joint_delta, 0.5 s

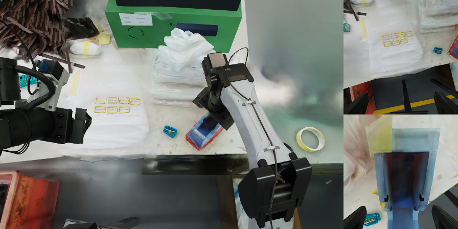R joints 20 129 119 -78 5 56, 426 -86 96, 7 -6 -100, -58 -82 1, 92. L joints 12 77 99 -85 7 11, 272 266 309, 47 -2 -88, -2 -100 1, 91. Camera 133 12 743, 39 6 -92, 15 -99 0

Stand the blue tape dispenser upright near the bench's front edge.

R494494392596501489501 L500500500500500500501
